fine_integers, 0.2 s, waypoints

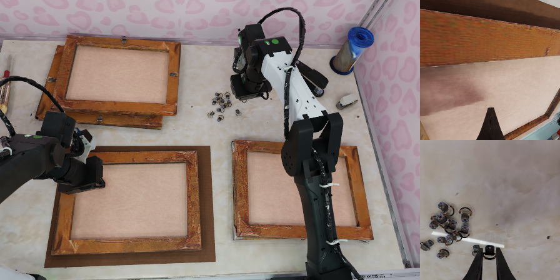R 525 -186 43, 14 3 -99, 23 -97 1, 17. L 266 198 38, 1 -42 -91, 9 -90 42, 0. Camera -8 11 863, 43 -10 -90, -4 -100 9
52508,-18584,4286,-31009,-3588,-2305,1676,26612,19786,3770,27037,1198,-69,0

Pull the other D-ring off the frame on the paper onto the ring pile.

52563,-18240,2759,-30817,-3664,-2266,0,24593,21070,1984,27802,1604,-1054,0
